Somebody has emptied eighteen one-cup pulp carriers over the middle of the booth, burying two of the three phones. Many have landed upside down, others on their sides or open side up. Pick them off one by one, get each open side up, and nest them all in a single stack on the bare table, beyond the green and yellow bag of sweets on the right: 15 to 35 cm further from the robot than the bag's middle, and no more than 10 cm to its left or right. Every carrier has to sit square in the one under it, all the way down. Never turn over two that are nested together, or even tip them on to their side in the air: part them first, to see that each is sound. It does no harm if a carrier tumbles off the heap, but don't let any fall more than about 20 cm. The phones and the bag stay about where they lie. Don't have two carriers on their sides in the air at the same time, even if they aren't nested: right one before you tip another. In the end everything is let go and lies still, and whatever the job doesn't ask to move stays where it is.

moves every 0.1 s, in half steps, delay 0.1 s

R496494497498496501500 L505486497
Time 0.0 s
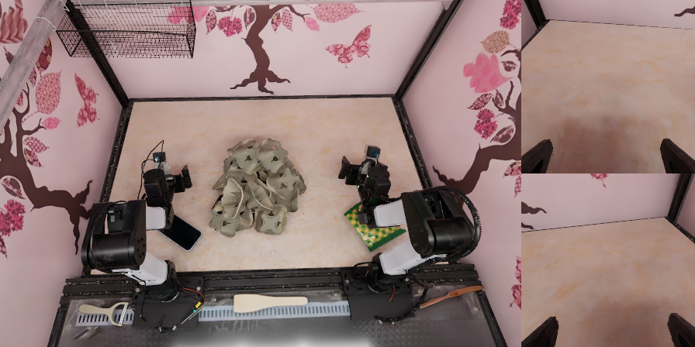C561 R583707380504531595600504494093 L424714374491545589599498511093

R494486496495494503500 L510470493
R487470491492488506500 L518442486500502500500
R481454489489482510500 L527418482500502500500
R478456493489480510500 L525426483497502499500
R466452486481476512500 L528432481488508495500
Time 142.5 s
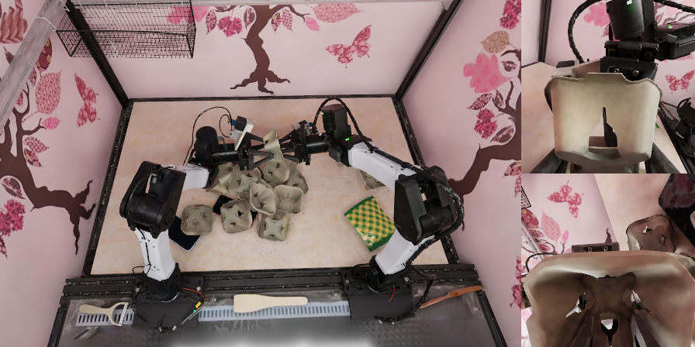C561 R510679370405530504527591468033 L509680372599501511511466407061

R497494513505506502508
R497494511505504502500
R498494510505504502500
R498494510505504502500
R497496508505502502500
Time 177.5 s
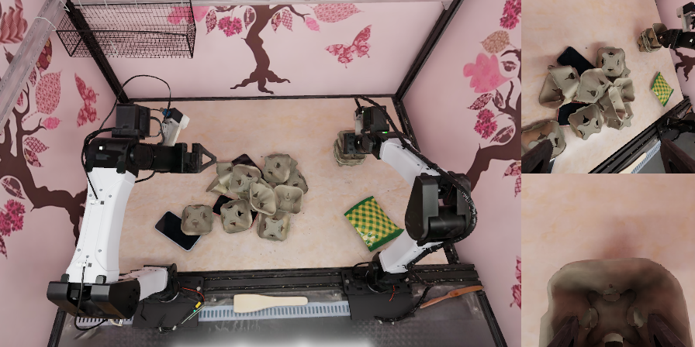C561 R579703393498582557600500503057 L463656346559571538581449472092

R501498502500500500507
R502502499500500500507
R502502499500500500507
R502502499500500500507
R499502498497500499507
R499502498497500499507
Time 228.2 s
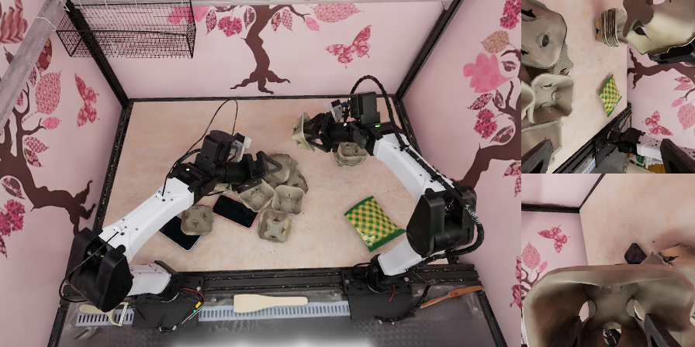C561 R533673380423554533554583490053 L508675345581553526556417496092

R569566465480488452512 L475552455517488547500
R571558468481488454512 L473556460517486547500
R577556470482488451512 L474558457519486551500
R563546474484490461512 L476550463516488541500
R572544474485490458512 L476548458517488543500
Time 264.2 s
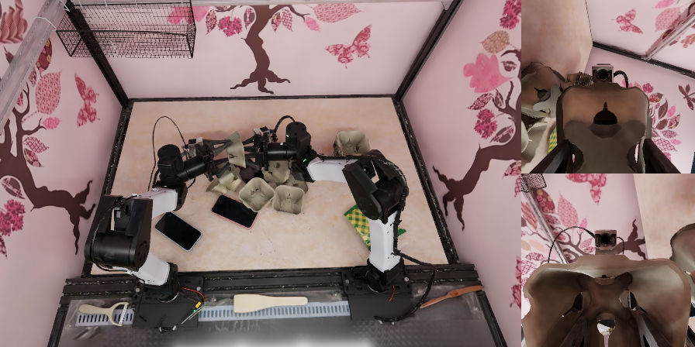C561 R481683370400506501505596473042 L479684373584510554494404527061

R492492515
R492492515
R495494512
R496496506
R497498504498500501523
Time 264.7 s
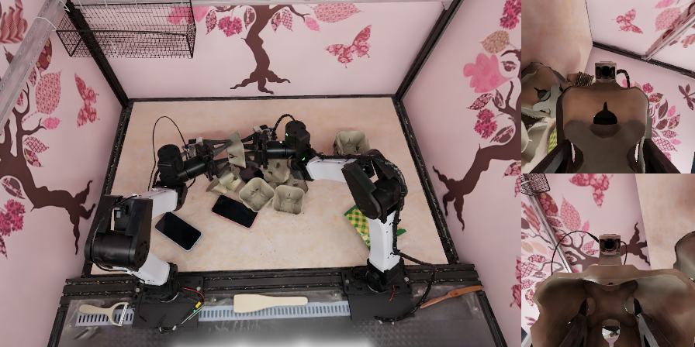C561 R480683372400505502504596474043 L479684373584510554494404527061

R498498501500500500523
R500498500500500500512
R499498498500500500510
R500500500500500500510
R500500500500500500510
R500500500500500500510 L499500498502500499532
R499500498500500500510 L499500498502500499532
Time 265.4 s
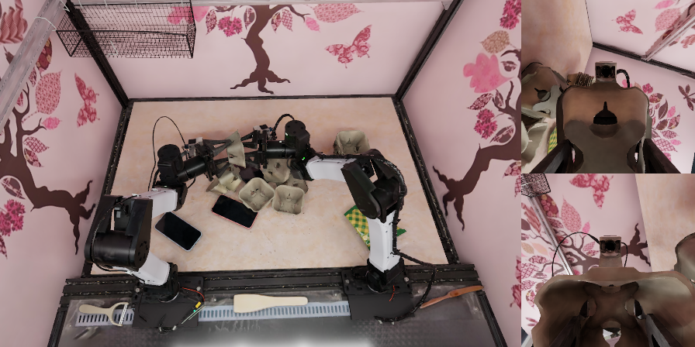C561 R480683372400505503504596473054 L479684373584510554494404527068

R507500501500500500510 L487500491501500502519
R517498503501500497510 L475498486
R531496504503500492510 L459494472504502507500
R543492505505500484510 L444490461505504511500
R552484505510498475510 L458486452511510521500
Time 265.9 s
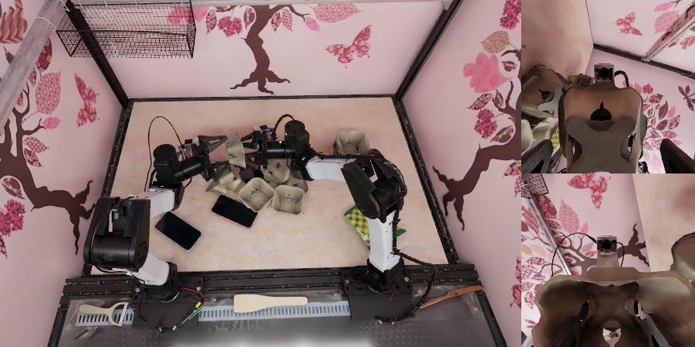C561 R481684373400508503506596472055 L475683372583511555495404526092

R557466498514496470510 L476490449513516529500
R560458494515492468510 L492498450513518538500
R566464489514492466510 L494496454515518542500
R576480486511492461510 L491496455516518544500
R586494483508492458510 L492500453515518546500
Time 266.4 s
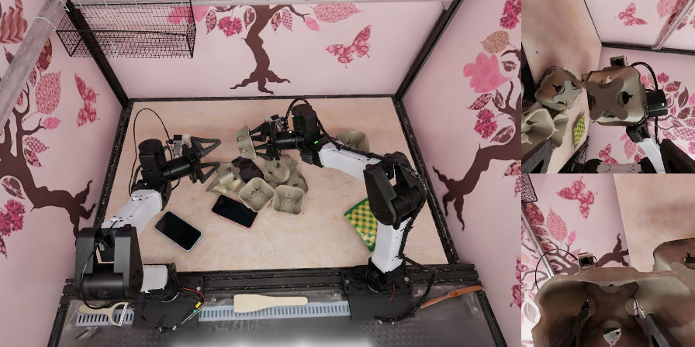C561 R490680376403525506524595479055 L470678366584521551515402514092

R596498482507492456510 L489506452515518546500
R606498484509492455510 L489506452513516547500
R586498479505494466510 L491510460509510536500
R586496474505492466510 L490508463508508534500
R592496473505492466510 L490506463508510534500
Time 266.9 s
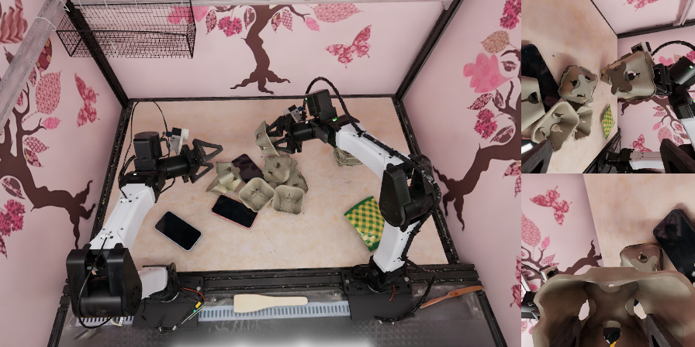C561 R505679378412547506546588485055 L469676361581536546540408500092

R589490477506492468510 L490500467509508531500
R598490481508494467510 L490492467512510532500
R604494479507494465510 L493494463513510534500
R600494476505494466510 L493494463512510532500
R604494476506494463510 L493494463513510534500
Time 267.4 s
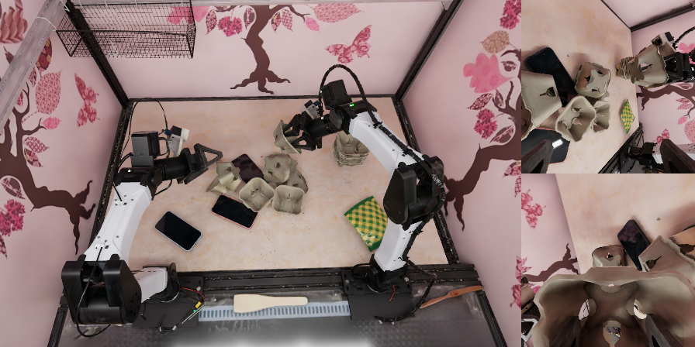C561 R521680379423563508563577490055 L467675357576547545556418491092

R605496473504494464510 L491494464513510534500
R602496475504494464510 L492494466513510534500
R604498474504494464510 L490492467513510534500
R604498474504492464510 L489492465512510532500
R599500474502492465510 L488494468511508530500
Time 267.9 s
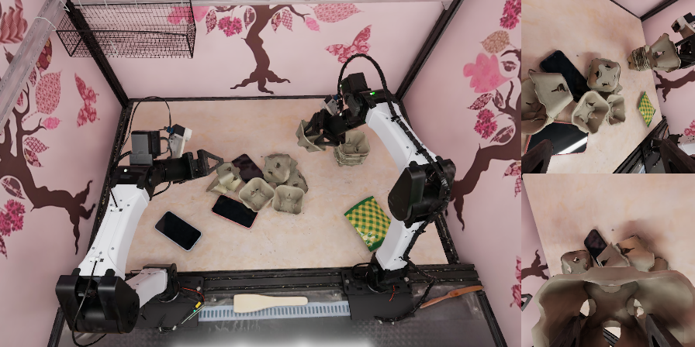C561 R539680381438578512578563495055 L467673353569556545569431480092

R600500476504494464510 L490496471509506527500
R600504476503494462510 L491498473506506521500
R590504474501494466510 L492498479505504518500
R594500477503494462510 L492498484502502513500
R595500479505494461510 L495496485502502508500
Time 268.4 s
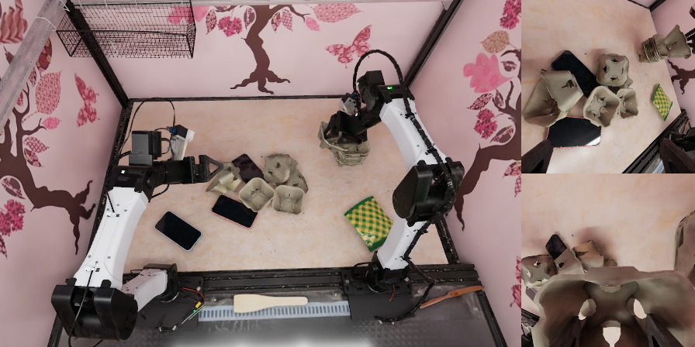C561 R556682382457589515590544499055 L466672350564563545577441474092

R579500475503496467510 L495496487
R573500476503496467510 L496496488
R565500474504496469510 L496494488
R561502471502496470510 L497494490
R551504472500498478510 L499496494
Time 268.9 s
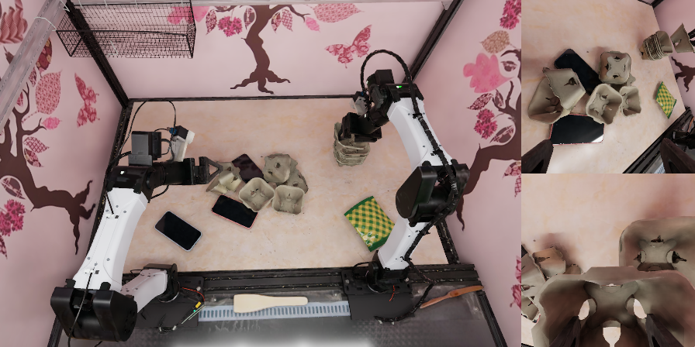C561 R569684383476595519597524503055 L465672349562564545578443473092

R544504475500498478510
R539506476501500479510
R536506475501500479510
R532502475500500482510
R528500477501500484510
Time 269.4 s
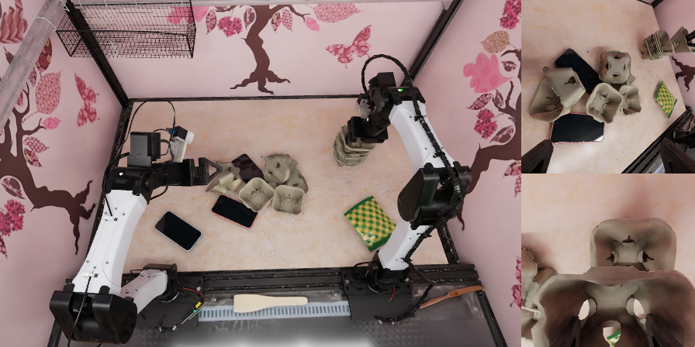C561 R576686383489597522599511504055 L465671348562564545578444473092

R524500477498500487510
R522504473498500487510
R523504475500498487510
R518504473499498489510
R512498476498500492510
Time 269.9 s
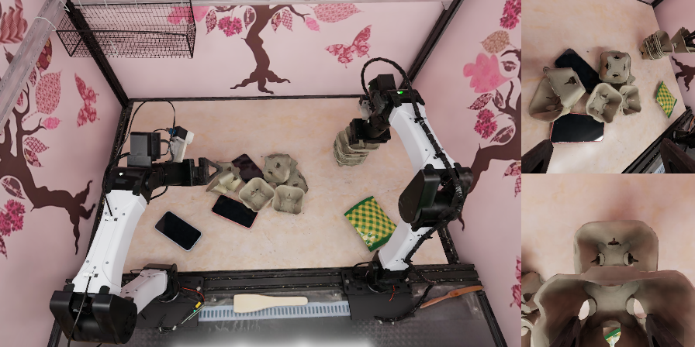C561 R579687383496597524600503505055 L465671348562564545578444473092

R508496476498500496510
R505496475496500497510
R502496474496498500510
R503496471496500500510
R502496474496500500510
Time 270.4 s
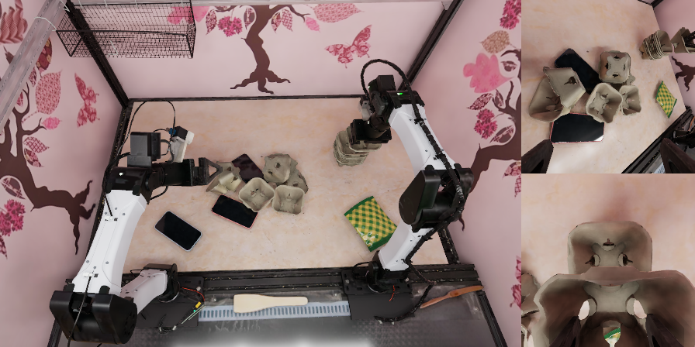C561 R580687383499597525600500505055 L465671348562564545578444473092

R501498479496500500510
R501502488496500500510
R501506493496500500510
R500506496496500500510
R501504497498500501510
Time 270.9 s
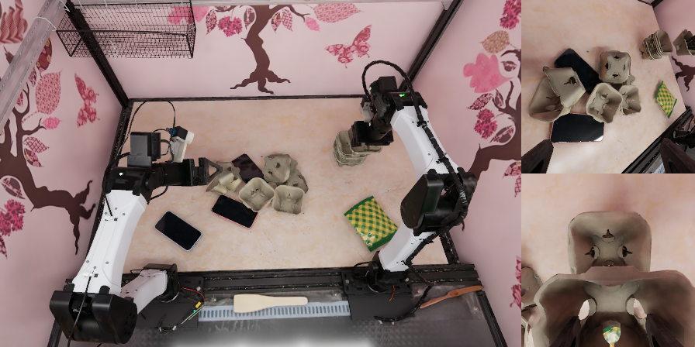C561 R580686380499597524600500505055 L465671348562564545578444473092

R500504500500500500510
R501504502500500500510
R500500504500500500510
R500498504502500499510
R500498504502500499510
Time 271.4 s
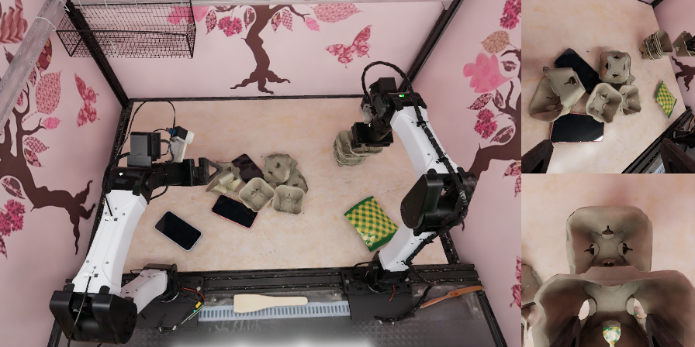C561 R580687380499597523600500505055 L465671348562564545578444473092

R500498504502500499510
R500498504502500499510
R500498504502500499510
R500498504502500499510
R500498504503500501510
R500498504501500502510
R499498503501500502510
R499498503500500500510
R499500503500500500510
R499504516500500500510
R498508530500500500510
R498526553500498500510
R496544563499498498510
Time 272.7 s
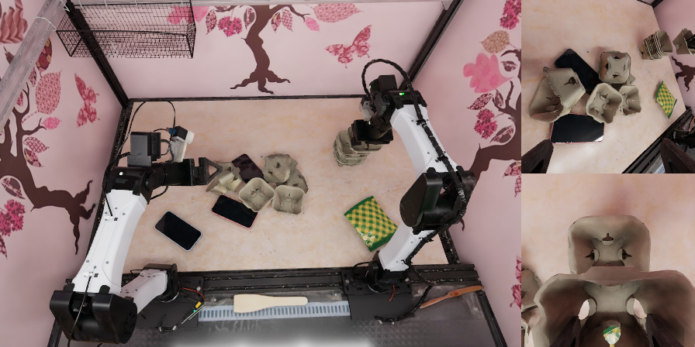C561 R580686383499597524600500505055 L465671348562564545578444472092

R497544551497498499510
R499548537499500498510
R499542525502500499510
R501544520502500499510
R500546509497500499510
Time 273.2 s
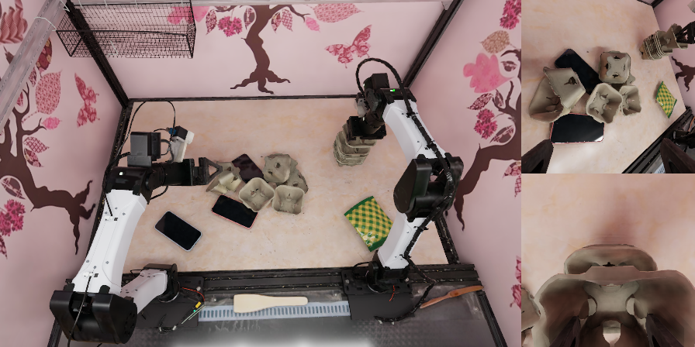C561 R580692391499597525600500506055 L465671348562564545578444473092

R501550502495500498510
R502548499495500498510
R501548497495500498510
R501546497495500498510
R501544497495500498510
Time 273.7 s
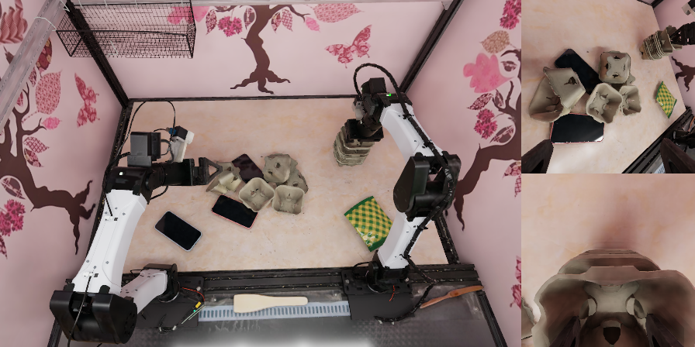C561 R580697392499597526600500506055 L465671348562564545578444473092

R501544497495500498510
R502544495493500499510
R502540495493500499510
R501534493493500499510
R501530493493500499510
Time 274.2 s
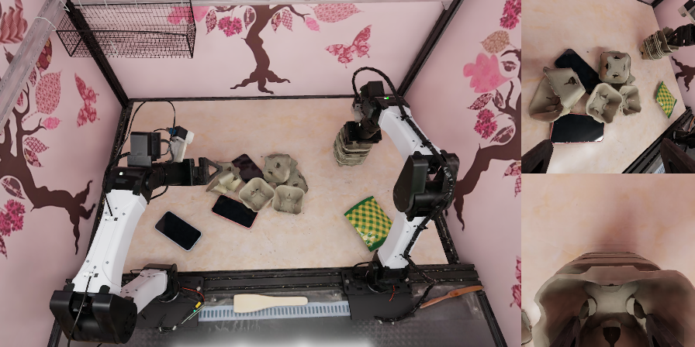C561 R580700393499596527600500506055 L465671348562564545578444473092

R501528493493500499510
R502528490493500499510
R502528490493500499510
R502526490493500499495
R502516495496500500495
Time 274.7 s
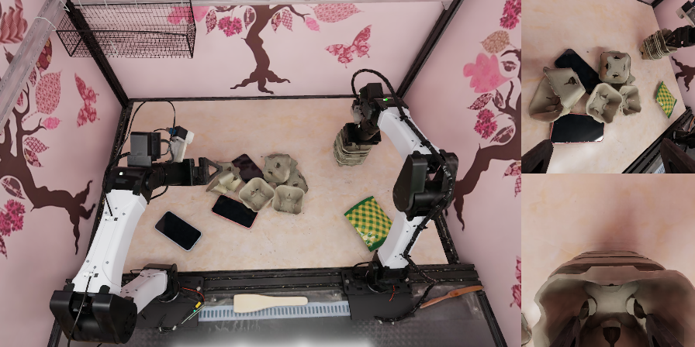C561 R580702392499597525600500506055 L465671348562564545578444473092

R502506499499500498494
R500500500500500500494
R500498500500500500494
R501500497500500500494
R500500500
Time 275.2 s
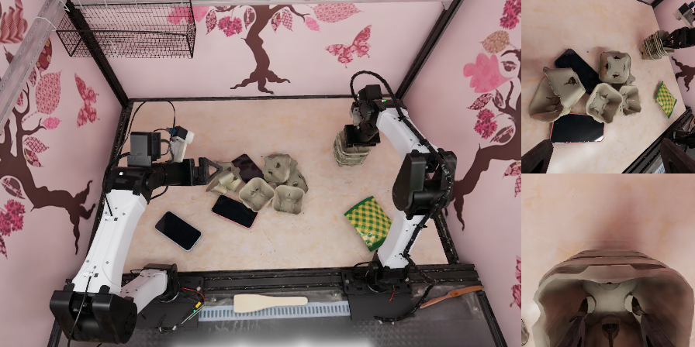C561 R580704392499597524600500506045 L465671348562564545578444473092

hold
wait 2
R501482502
R501466502
R491430496
R482400491
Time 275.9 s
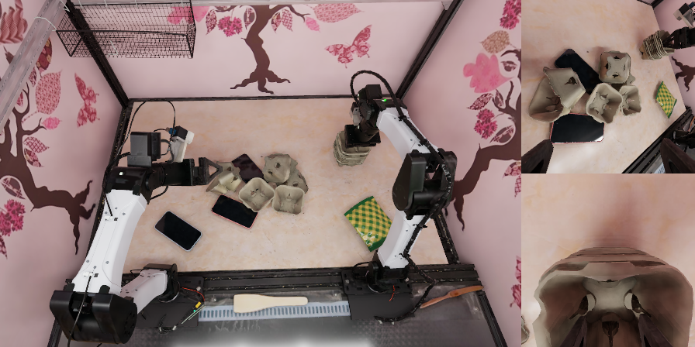C561 R580702391499597523600500506043 L465671348562564545578444473092

R460406474500498500500
R441426454497496499500
R437448442
R434452442502494499500
R436454445508492498500
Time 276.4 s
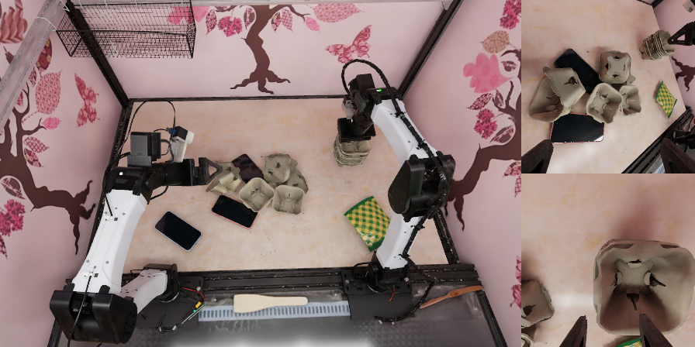C561 R570692388499598522599499511043 L465671348562564545578444473092

R434462442510488497500
R431476443510484497500
R430488450510482497500
R430492455511482499500
R430494459513482498495
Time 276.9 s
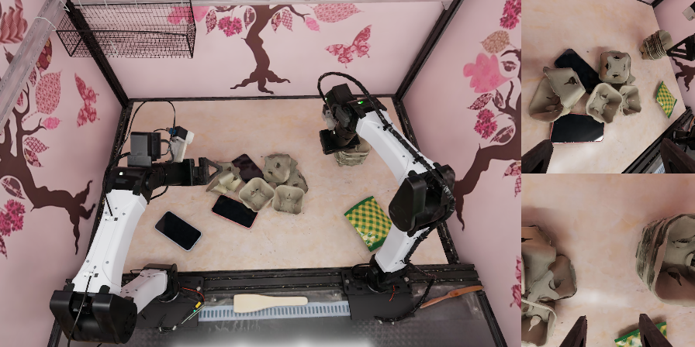C561 R555690376498597523597496525043 L465671348562564545578444473092

R430494459513482500495
R430494459514482502494
R454488476514492502494
R454488476514492502494
R449490474514490502494
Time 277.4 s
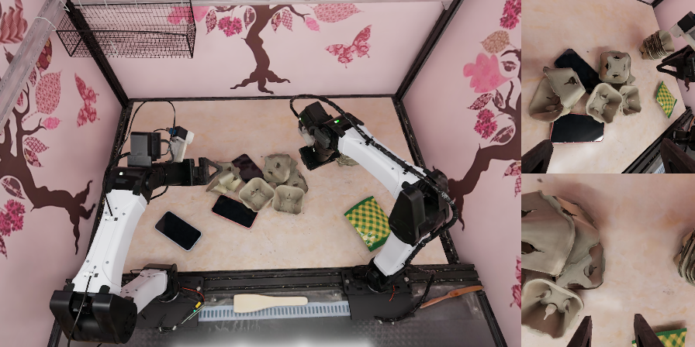C561 R541694367497597524592493539034 L465671348562564545578444473092

R436496463513486500500
R451490474511490503500
R451492475511492503500
R449494474513492503500
R437502465512488501500
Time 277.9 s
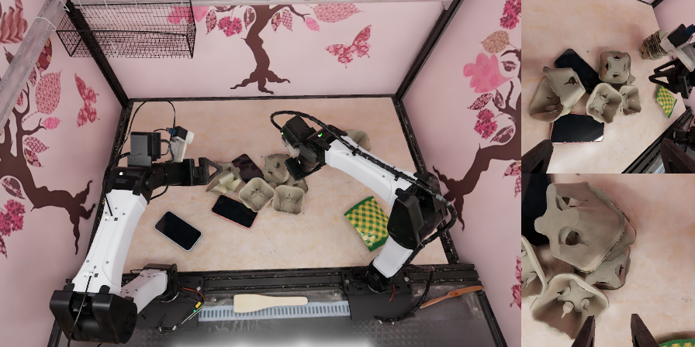C561 R530697361496596527587490549029 L465671348562564545578444473092

R449498470510490502500
R451500475508490503500
R450506476509490500500
R438514467508486498500
R448514473506490499500
